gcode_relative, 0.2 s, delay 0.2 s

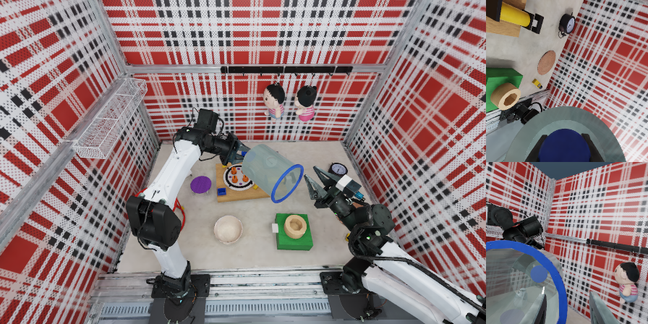R 220 -128 371, 66 63 42, 61 -77 19, 39. L 348 58 324, 11 -88 -46, 42 -38 82, 31. Camera -140 91 837, 66 -2 -75, -2 -100 1

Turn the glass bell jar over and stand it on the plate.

T1 G91 G1 X1.7 Y-6.8 Z19.3 A-7.1 B2.1 C-1.8 S45.7
T2 G91 G1 X0.1 Y-0.2 Z-0.2 A0.0 B0.0 C0.1 S19.8
